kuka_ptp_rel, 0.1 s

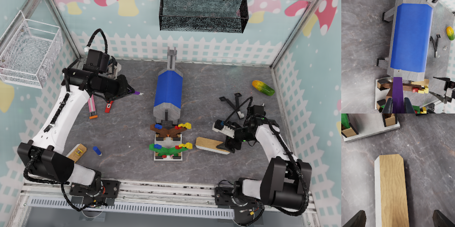R joints -5 75 44 -50 -37 -79, 227 -224 87, 15 59 -80, 97 -24 1, 77. L joints -12 83 88 -63 25 -31, 324 163 270, 38 -51 -77, 9 -81 58, 12. Camera -145 -12 944, 49 2 -87, 6 -100 1

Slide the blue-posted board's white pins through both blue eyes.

R: PTP_REL {A1 -0.05, A2 0.35, A3 -0.14, A4 0.19, A5 -0.01, A6 -0.17}
R: GRIP(77.8)
L: PTP_REL {A1 0.42, A2 0.65, A3 -1.18, A4 -0.24, A5 1.74, A6 1.20}
L: GRIP(0.0)
